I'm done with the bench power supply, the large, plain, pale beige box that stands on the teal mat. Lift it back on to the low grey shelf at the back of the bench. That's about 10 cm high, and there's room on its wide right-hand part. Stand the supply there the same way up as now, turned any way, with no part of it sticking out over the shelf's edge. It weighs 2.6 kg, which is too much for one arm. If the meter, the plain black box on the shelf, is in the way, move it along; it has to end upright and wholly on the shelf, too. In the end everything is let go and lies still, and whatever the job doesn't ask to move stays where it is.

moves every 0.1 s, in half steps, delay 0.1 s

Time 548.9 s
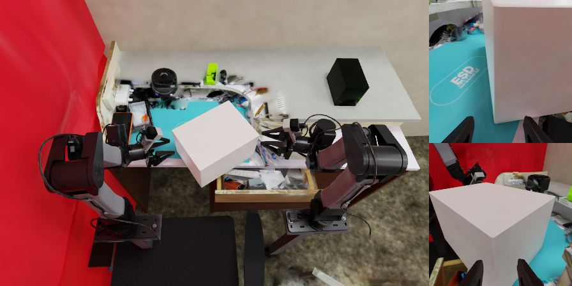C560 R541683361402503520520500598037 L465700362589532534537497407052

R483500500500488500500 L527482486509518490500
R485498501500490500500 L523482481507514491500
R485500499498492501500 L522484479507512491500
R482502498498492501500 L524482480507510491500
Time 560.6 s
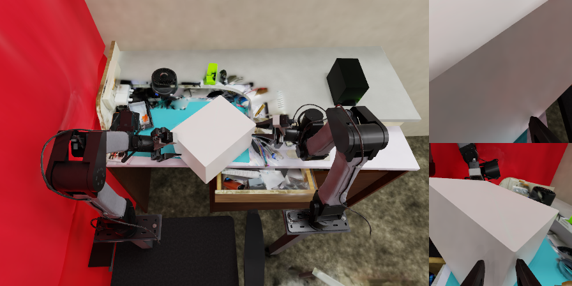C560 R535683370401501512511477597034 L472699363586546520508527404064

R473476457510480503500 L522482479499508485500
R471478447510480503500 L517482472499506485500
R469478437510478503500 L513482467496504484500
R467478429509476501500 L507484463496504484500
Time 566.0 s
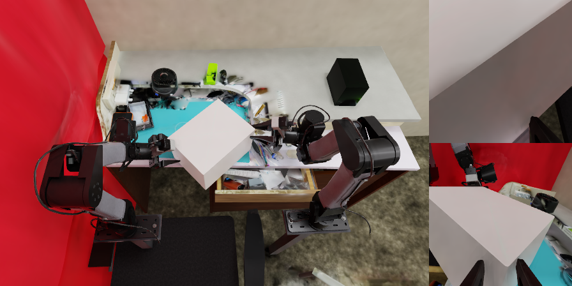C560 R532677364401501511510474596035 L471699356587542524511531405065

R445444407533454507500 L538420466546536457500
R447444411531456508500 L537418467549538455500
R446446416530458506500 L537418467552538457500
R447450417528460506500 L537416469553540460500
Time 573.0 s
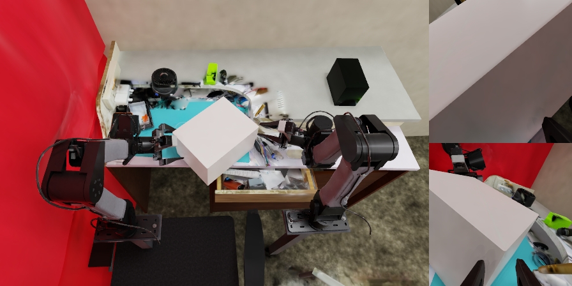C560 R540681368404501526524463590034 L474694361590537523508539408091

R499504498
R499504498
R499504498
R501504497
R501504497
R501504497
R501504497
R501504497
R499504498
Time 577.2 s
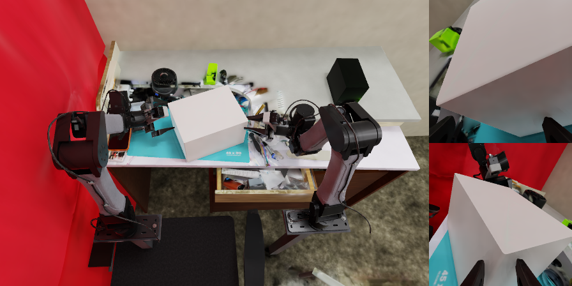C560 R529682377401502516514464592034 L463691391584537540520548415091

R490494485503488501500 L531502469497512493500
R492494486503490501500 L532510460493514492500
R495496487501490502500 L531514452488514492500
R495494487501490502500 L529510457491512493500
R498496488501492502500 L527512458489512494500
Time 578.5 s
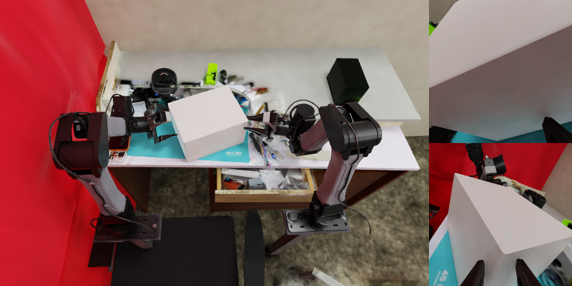C560 R529682377401502516514464592034 L465695385585539535519540410091

R505500502 L509494479499506496500
R505500502 L509496479499506496500
R505500502 L509496479499506496500
R504498500 L509494479499506496500
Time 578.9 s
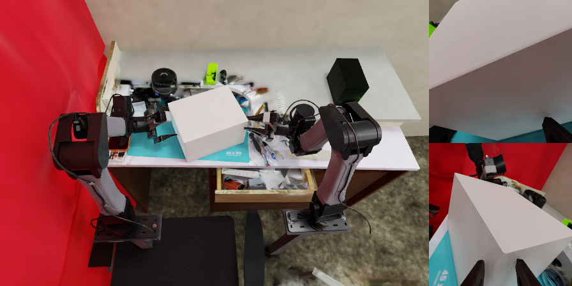C560 R529683377401501516514464592034 L465695385585539535519540410091

R503496501 L509494479499506496500
R503496501 L509496479499506496500
R501498502 L509496479499506496500
L509494479499506496500
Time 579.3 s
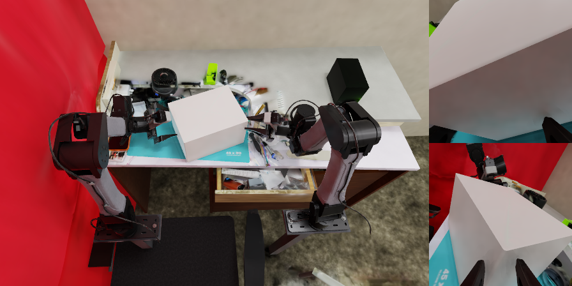C560 R530683376401501515514464592034 L465695385585539535519540410091

L509496479499506496500
L509494479499506496500
L509494479499506496500
R501496502503496501500 L506492493504506494500
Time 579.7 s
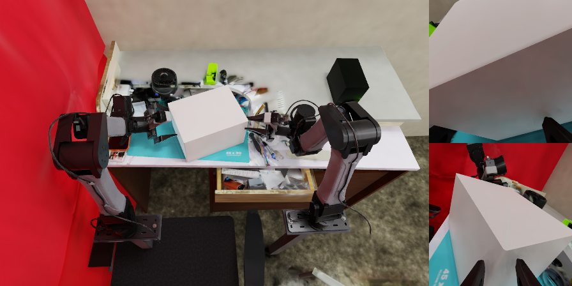C560 R530683376401501515514464592034 L465695385585539535519540410091

R501496502503494501500 L502488506510508492500
R497498508503492503500 L505486507512510491500
R493498509503492503500 L508486505514510491500
R481492496503490503500 L524490491513518489500
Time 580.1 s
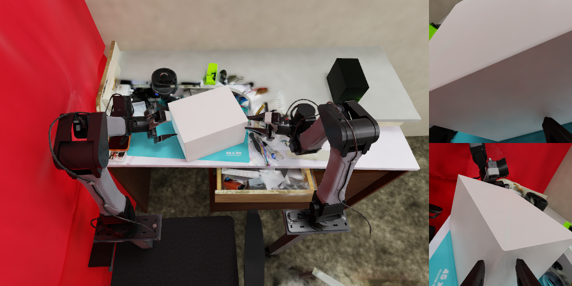C560 R529682377401499511510461592034 L465695385586538534519539410091

R470486484503490501500 L540492476512524487500
R461474476510488503500 L548492464509528484500
R455462472520484503500 L558492450504532481500
R448454458525476503500 L559492441500534478500
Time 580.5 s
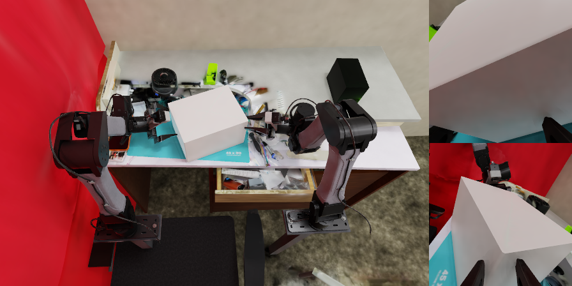C560 R529682377400499509509462592034 L465695385587537534518540410091

R439444442529468504500 L561492430496536474500
R433434436534464504500 L558494433499534475500
R429424431536460505500 L555494436501532474500
R424416430538460505500 L552490435503532473500
R422412429536460504500 L550488436503532473500
R417408429535460502500 L546486435504530471500
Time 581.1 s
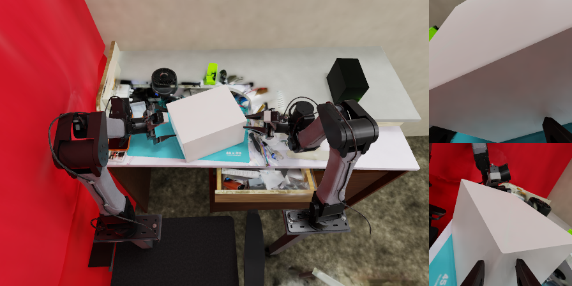C560 R527679376400499507507461592034 L464695384587534535520541411092

R413408430532460501500 L541484435503528469500
R412412431528460500500 L539484434505528468500
R411418435523462500500 L537482434505528468500
R411426440518468497500 L536480437508528469500
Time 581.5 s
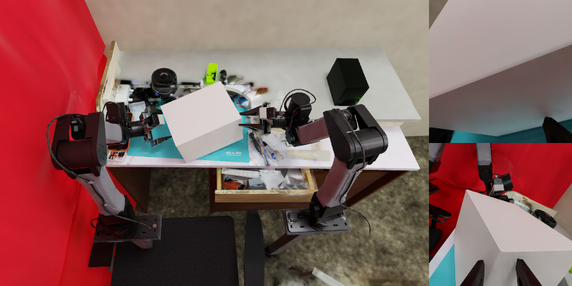C560 R521671373400501499498457590034 L461695383587529540526541413092

R411430442516470496500 L535478440509528469500
R408434445515474494500 L535476441512530470500
R406440450512476493500 L534472444515530471500
R406452457510480492500 L535468446518530474500
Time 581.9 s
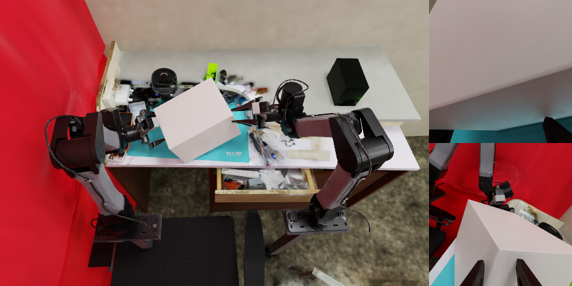C560 R514664371401504491490454588034 L457696382586523545534540415092

R408464462505484490500 L536466448519530476500
R416476464502490489500 L546462446521536477500
R423488465499494485500 L555460447523540481500
R432496468496498484500 L567456451526546484500
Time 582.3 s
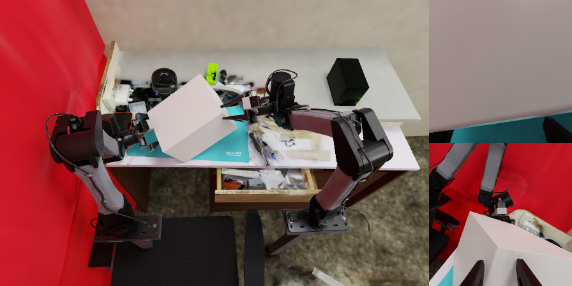C560 R507658369402505483483452586034 L454697381585517550541538417092

R437502470493500481500 L577450456530550484500
R449512472488504481500 L586448456531552486500
R460522473487506482500 L593444458534556489500
R475530473485508482500 L601446457531558490500
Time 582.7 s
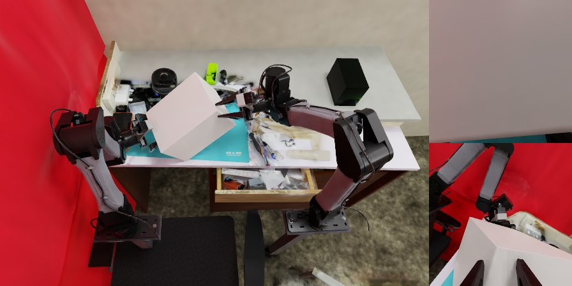C560 R504655369402508483482453586034 L454698383586513550542537417092

R486534473485508482500 L608448457529560493500
R494536472483508483500 L614452452527564492500
R503538473483508483500 L619456448525566493500
R509540473482510486500 L622456445522568491500
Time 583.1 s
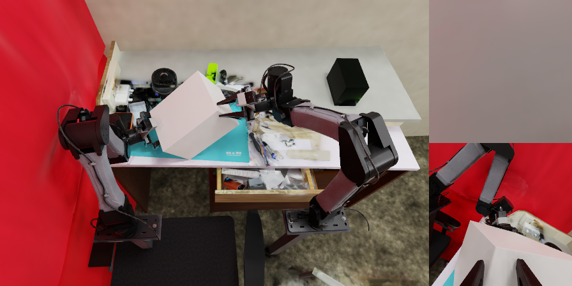C560 R506653368401509486483454587034 L459699386588513546539536415092

R512540474482510486500 L623458440522568491500
R514538475484510487500 L624456438522570491500
R512536476484510487500 L626456437522570491500
R516534479485512489500 L628454436524570491500
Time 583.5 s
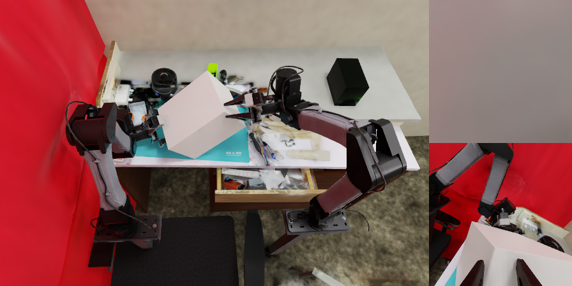C560 R511653367401509490487456589034 L467699388592513538532536412092

R520534480488512490500 L631452433524572491500
R500500500500500500500 L500500500500500500500
R500500500500500500500 L500500500500500500500
R478502498 L486500490
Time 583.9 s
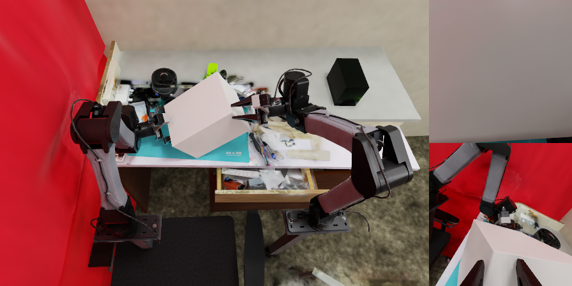C560 R515654368401509494490457590034 L469700389592514536529535411092

R477500496 L495500487
R479498495 L506498483502506499500
R489494500 L510498481502508499500
R493492503 L509498484502506499500
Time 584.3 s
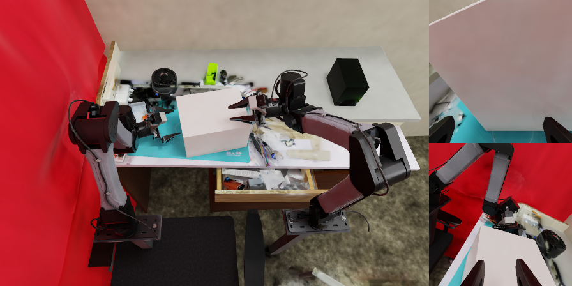C560 R513655367401509492489458590034 L467700390592514537531534411092

R492492501 L509498484504506499500
R492494501 L509496484504506499500
R492492501 L509496484504506499500
R515494494504506499504 L505490490504506505500
R536496488503508497500 L502482493506508510500
R563504480502512495500 L497470499509510518500
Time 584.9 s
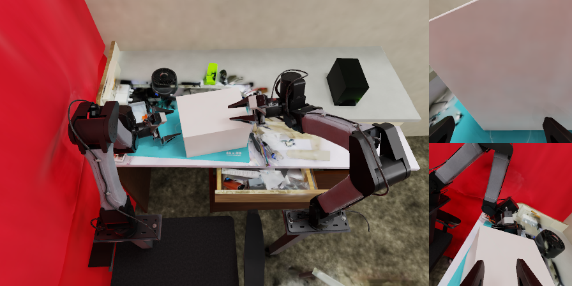C560 R514655367401509493490458590037 L467700389592516536530532410092

R582512473502514495500 L493462505512510525500
R563512469500508496500 L495478498508508521500
R560524471498504494500 L495494491502508523500
R564534476496504495500 L496504491499506526500
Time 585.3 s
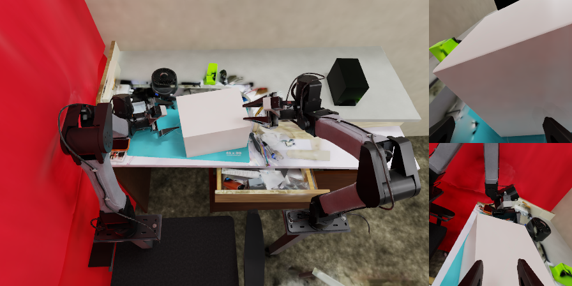C560 R525656368401511503497456590037 L466693391592522533522540411092

R550530474496502495500 L495502493502506523500
R548536475497500497500 L498490494507506523500
R548544475499498498500 L498492494507506523500
R548542480497500499500 L500492496506506521500
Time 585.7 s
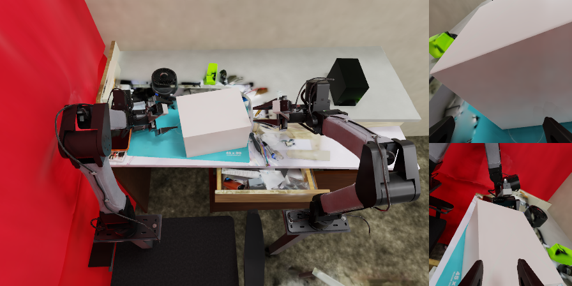C560 R535661369401514508501456590037 L465693393589532531517541410092

R545558489495502498500 L504486499507506525500
R535568491495502498500 L507484497508508527500
R524552489 L507486495509508522500
R501558487496500501500 L507488495509508522500
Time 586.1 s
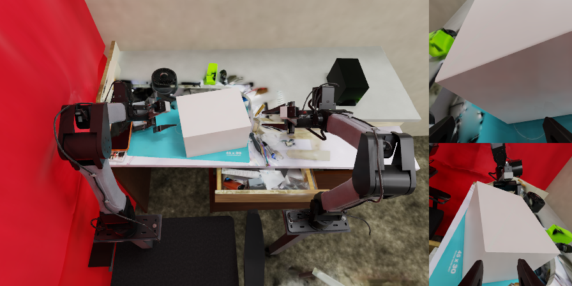C560 R542670372402517514505456590037 L465690394586540531511545411092

R481568484496500501500 L508492493507508525500
R477560485 L509492495508508521500
R468542501 L514490492509508518500
R457524512 L515492490508506514500
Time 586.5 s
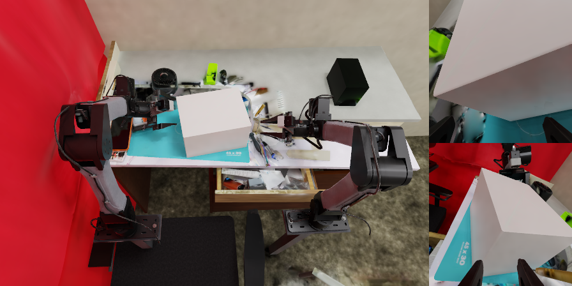C560 R541680370402517514506459591037 L466691395583548529505546411092

R455518511 L518490491508506510500
R457512512 L521488492508506505500
R463500504503498501500 L525488475502510499500
R461496493501490504500 L531490458496514495500
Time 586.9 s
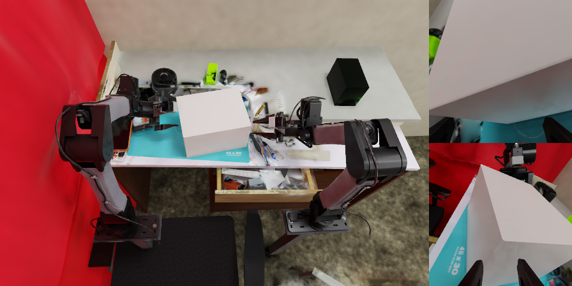C560 R534682372402516512505458590037 L469691393582551527502546411092

R466496483500486504500 L529490446492514490500
R468496478498484505500 L524492439489514487500
R467490481498484505500 L518492435489512483500
R464488484498482505500 L515492432488510479500
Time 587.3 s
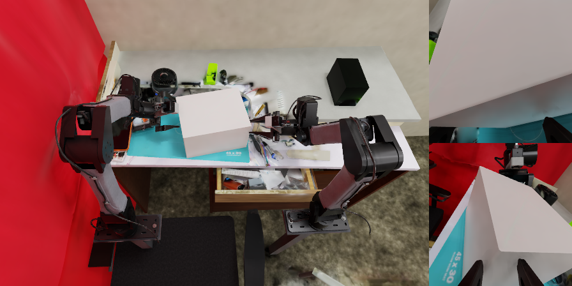C560 R532683372402515511503458591037 L469691391582551527501544410092

R459484488500480504500 L513492429486510475500
R459482492500480506500 L514492430487510471500
R458480497502482506500 L517494432486510469500
R459480499504482505500 L517494432486512469500
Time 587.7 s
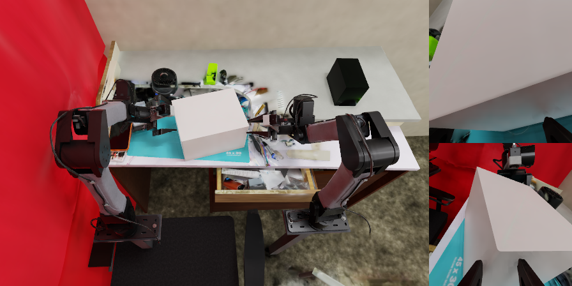C560 R530683372401513505500462592038 L466691387583548528507542409092

R458480501507484506500 L519496431486512469500
R458480503508484505500 L519498433485512472500
R462480502508486505500 L522500434486512473500
R465478503510486505500 L523500438486512473500
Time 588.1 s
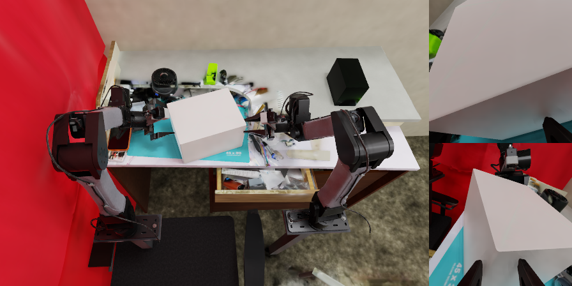C560 R527683374401512501497464593038 L464691384586542529511539409092

R468478501512488504500 L528500444486514475500
R470478499512490504500 L531500447485516478500
R482480503513498501500 L535500463489516483500
R490480508515502499500 L539500472492516486500
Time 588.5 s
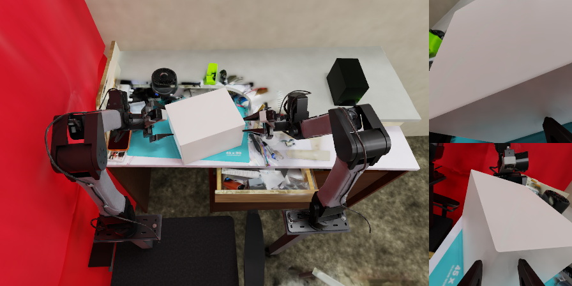C560 R527683374401511500496465594038 L463691383587540529513538408092

R499482513516508498500 L541500484493516488500
R505484518516512498500 L544498492496516489500
R507486519516512498500 L544498496496516491500
R508488516516512496500 L540498500499514492500
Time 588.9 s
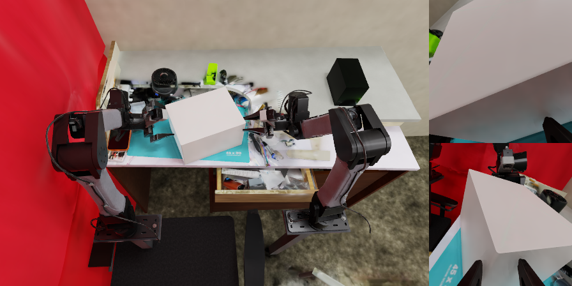C560 R528682376401511503499463593038 L465691384587540527512537408092

R508490514513512495500 L533496502500512494500
R509490514511512496500 L528496506502510495500
R509492514511514496500 L526496512505508496500
R510492515511516496500 L525496514506508498500
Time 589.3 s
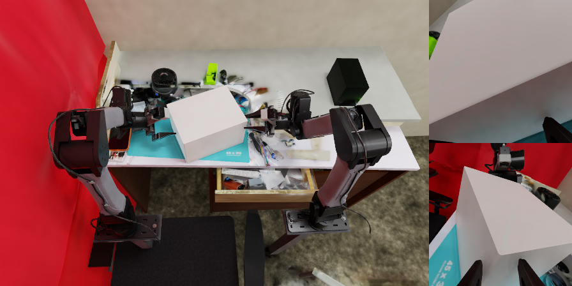C560 R529683378401511506501462592038 L466691385588540526511536407092

R509492514510514494500 L521496516507506497500
R509492512509512495500 L520496512507506497500
R505490509507510495500 L519496510507506497500
R505490507507510495500 L516496509507506497500
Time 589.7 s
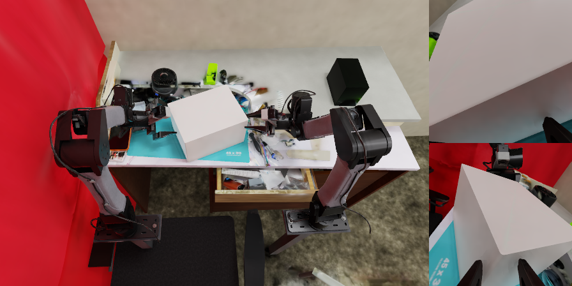C560 R529683378401512508503461592038 L467691385588540525510536407092

R505490507507510495500 L516496509507506497500
R505490507507508495500 L516496509507506497500
R505490507507508495500 L516496509507506497500
R505490507507510495500 L516496509507506497500
R505490507507508495500 L516496509507506497500
R504490505507508497500 L513496506506504498500
R501488502507506497500 L510496503505504496500
R500488500507504497500 L509496501
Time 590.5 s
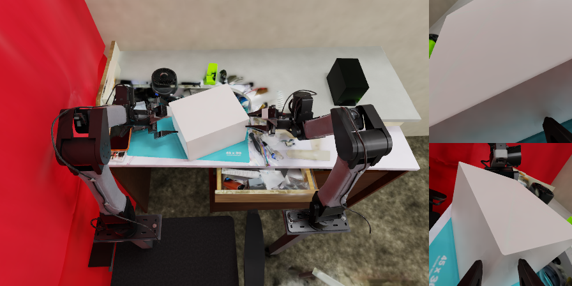C560 R530683379401512510505461592038 L468691386588540525509538408092

R499488498507504497500 L507496502
R497488499507504497500 L506496500
R497488499507504497500 L506496500
R497488499507504497500 L506496500
R497488499507504497500 L506496500
R499488498507504497500 L506496500
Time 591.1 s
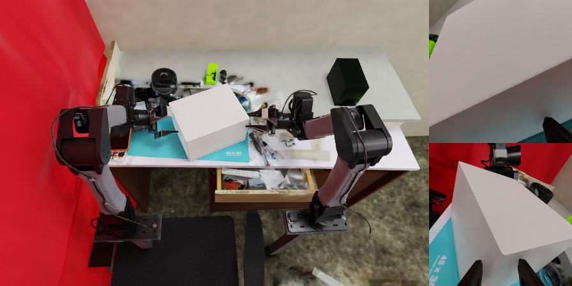C560 R530683380401513511505461592038 L468691386588540525509538408092

R499488498507504497500 L506496500
R499490498506502498500 L506496498
R499492496 L504498499
R499492496 L504498499
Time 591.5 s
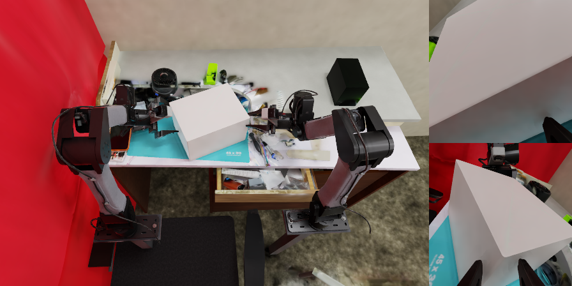C560 R531683380402514513507460591038 L468691387589539525509539408092

R499490496 L504498499
R499492496 L503498497
R499492496 L503498497
R499492496 L503498497
R499490496 L503498497
R499490496 L503498497
R499492496 L503498497
R494492490496494501500 L505500496503506501500
R489490483490488502500 L504502494504510505500
R485490478484482504500 L506502493507514506500
R480490471478478504500 L507504491507516508500
R474488459481472507500 L506506483502514506500
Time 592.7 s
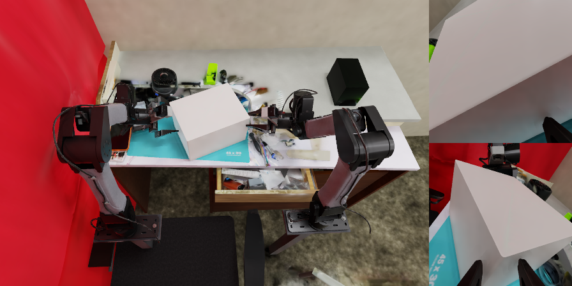C560 R531683380402515512506464593038 L469691387589539523505541409092

R467486446485468512500 L506508476497512503500
R465486441490468512500 L501508476494508502500
R461486438492466514500 L498508479494504500500
R460486434493466515500 L494508479494502500500
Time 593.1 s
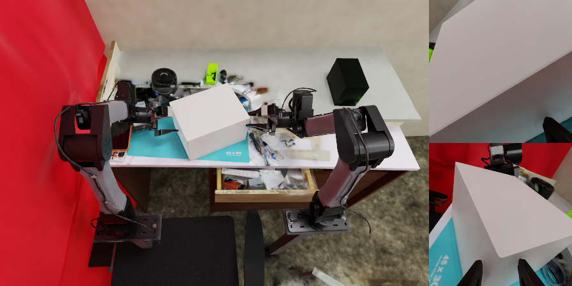C560 R531683380402515511505467594038 L469691388589540522502543410092

R458486428494464517500 L492508479494502500500
R457486427496464517500 L490508480494500500500
R456486425498462516500 L488506481492500501500
R462486435499464515500 L490506480494500500500
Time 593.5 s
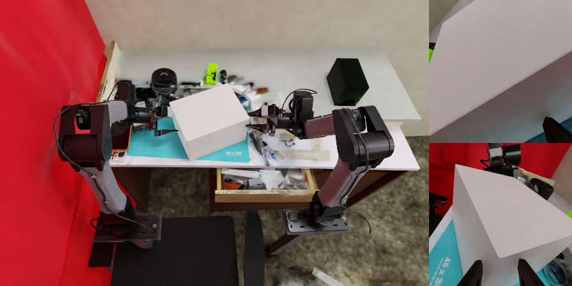C560 R530683380402514512507468595038 L468691388589540522502544410092

R469486446501468513500 L492504479494498502500
R474486454502472512500 L493502477497498503500
R476486460502474512500 L493502477
R477486462502476512500 L495502476
